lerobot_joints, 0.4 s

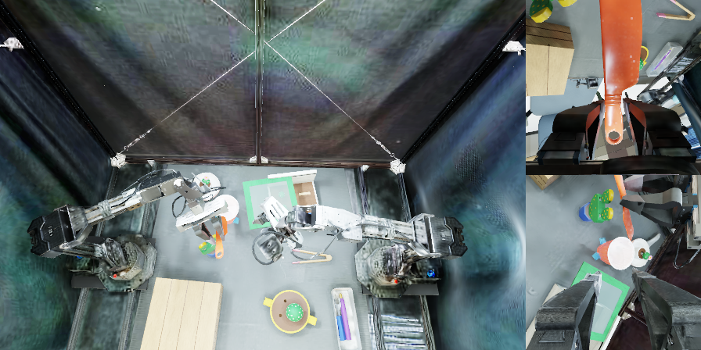R joints -4 -6 -8 -4 63 -54, 50 -11 348, 10 63 -77, 60 58 55, 29. L joints 28 -12 12 -40 80 -75, 23 110 287, -48 -44 -76, 35 -89 29, 20. Camera -210 -10 1220, 43 -1 -90, 2 -100 2
{"right_j1.pos": -4.1, "right_j2.pos": -5.9, "right_j3.pos": -7.7, "right_j4.pos": -3.8, "right_j5.pos": 63.3, "right_j6.pos": -53.8, "right_grip.pos": 44, "left_j1.pos": 27.9, "left_j2.pos": -12.5, "left_j3.pos": 11.5, "left_j4.pos": -39.8, "left_j5.pos": 79.5, "left_j6.pos": -75.1, "left_grip.pos": 30}

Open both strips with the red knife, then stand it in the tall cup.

{"right_j1.pos": -3.7, "right_j2.pos": -5.0, "right_j3.pos": -8.4, "right_j4.pos": -4.0, "right_j5.pos": 63.2, "right_j6.pos": -53.8, "right_grip.pos": 46, "left_j1.pos": 34.3, "left_j2.pos": -5.5, "left_j3.pos": 7.6, "left_j4.pos": -51.1, "left_j5.pos": 77.9, "left_j6.pos": -71.0, "left_grip.pos": 0}
